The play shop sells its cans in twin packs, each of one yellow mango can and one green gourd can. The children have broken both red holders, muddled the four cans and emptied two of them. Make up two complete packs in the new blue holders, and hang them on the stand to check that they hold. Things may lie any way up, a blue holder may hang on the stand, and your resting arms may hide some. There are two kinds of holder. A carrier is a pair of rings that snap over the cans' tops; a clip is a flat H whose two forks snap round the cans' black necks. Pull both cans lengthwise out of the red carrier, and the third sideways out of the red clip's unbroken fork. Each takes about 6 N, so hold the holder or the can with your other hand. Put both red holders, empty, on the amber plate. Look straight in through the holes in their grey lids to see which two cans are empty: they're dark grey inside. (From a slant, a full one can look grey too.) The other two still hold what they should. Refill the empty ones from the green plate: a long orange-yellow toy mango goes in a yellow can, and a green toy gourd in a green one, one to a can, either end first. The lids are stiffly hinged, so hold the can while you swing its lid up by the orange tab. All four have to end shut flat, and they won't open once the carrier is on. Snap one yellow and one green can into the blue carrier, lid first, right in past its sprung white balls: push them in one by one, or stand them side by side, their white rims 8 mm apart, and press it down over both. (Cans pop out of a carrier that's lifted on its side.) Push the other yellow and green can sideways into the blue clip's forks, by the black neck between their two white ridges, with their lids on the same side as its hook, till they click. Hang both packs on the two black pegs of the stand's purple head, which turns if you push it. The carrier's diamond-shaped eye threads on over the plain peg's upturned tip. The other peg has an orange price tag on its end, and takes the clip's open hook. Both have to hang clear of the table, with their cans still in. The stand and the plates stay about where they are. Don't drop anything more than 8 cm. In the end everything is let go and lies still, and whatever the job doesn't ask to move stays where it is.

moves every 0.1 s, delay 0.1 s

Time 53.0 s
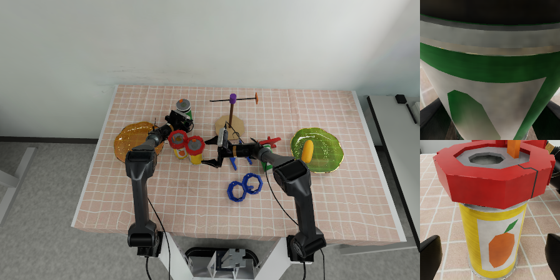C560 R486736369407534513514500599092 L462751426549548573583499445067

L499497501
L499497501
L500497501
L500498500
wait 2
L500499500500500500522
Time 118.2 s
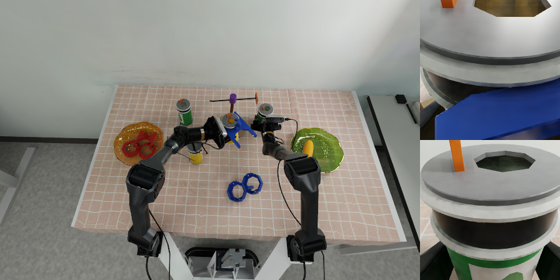C560 R560740420501533595600501499067 L517711382587538532534500406067

R516431477515488497490
R514424464519483499490
R507424454520479501490
R495436441516475502490
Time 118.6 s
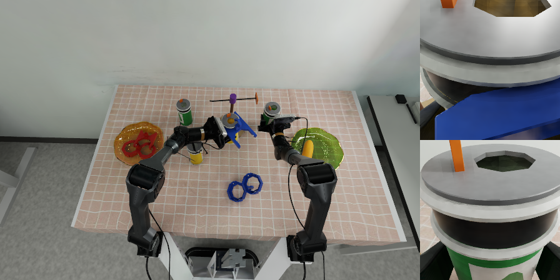C560 R564723410489523597599496512067 L517711382587538532534500406067

R486447432512473503490
R479462425507472504490
R476472420504472505490
R473483415500473503490
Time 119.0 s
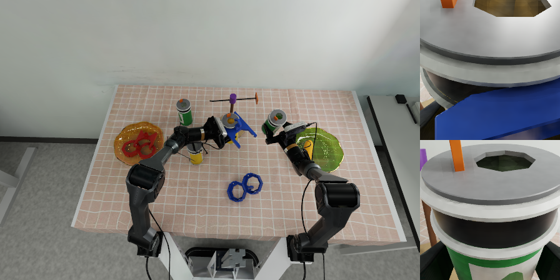C560 R560708388461512591592495539067 L517711382587538532534500406067

R472489411498473501490
R468499418495472495490
R464507425493472490490
R457513454492475487490
